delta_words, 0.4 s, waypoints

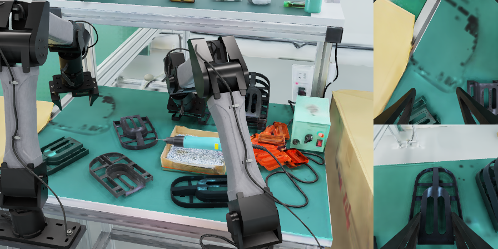R 17 627 1171, 19 68 71, 96 2 -27, 58. L -314 581 1122, -12 93 35, 95 1 30, 80. Camera 664, 0 50 87, 100 0 0

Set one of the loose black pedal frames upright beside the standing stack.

R right 14 down 11 near 1 tipnear 2 cw 1 tipright 2 close 13 L right 1 down 1 tipaway 0
